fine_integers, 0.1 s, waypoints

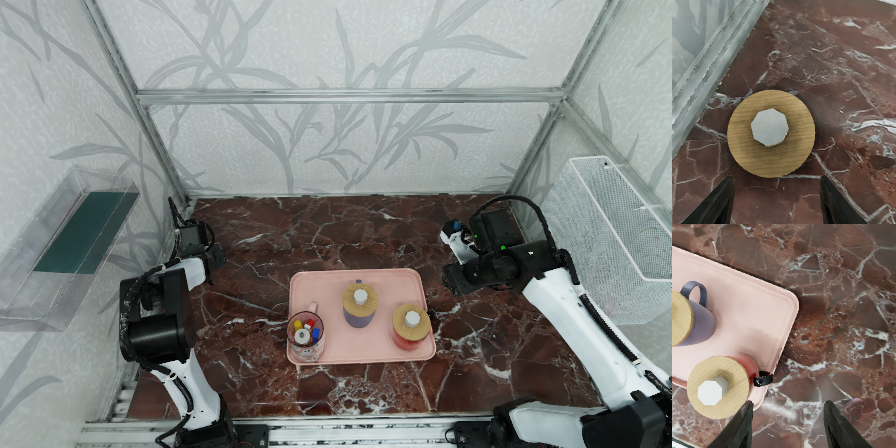R 290 -216 209, 42 16 -89, 38 -92 1, 47. L 456 430 55, 62 27 -74, 40 -92 0, 61. Camera -116 57 889, 64 -1 -77, -1 -100 0
28981,-21645,20918,-29241,-5811,-6907,4741,45580,43033,5492,-27386,-5753,-10615,6128

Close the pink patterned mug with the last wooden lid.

29053,-21626,20941,-29250,-5703,-6909,4824,46438,43960,6605,-26920,-5954,-11238,6206
